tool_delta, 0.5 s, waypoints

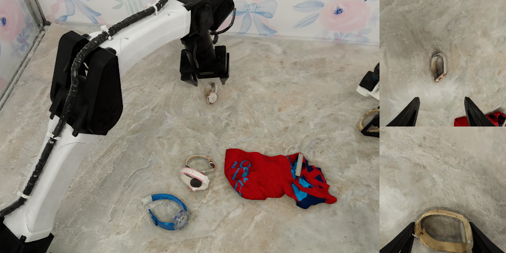R 453 649 504, -28 89 36, 66 -10 75, 70. L 48 588 581, 22 96 19, 97 -20 -10, 62. Camera 674, 0 80 60, 100 0 0

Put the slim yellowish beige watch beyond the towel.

R500491504505501501493 L502501495499502500501
